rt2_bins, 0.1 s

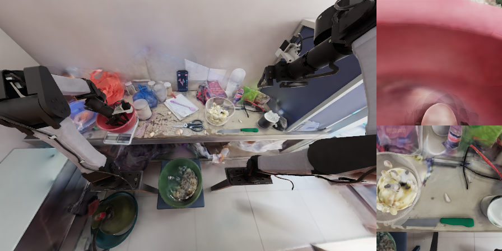R 279 -354 313, 51 0 -86, -1 -100 -1, 92. L 289 327 55, -7 -54 -84, -98 -13 17, 32. Camera -85 -1 555, 58 -4 -82, -4 -100 2

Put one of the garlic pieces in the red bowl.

0 128 128 128 128 128 128 0 128 129 136 129 128 131 144
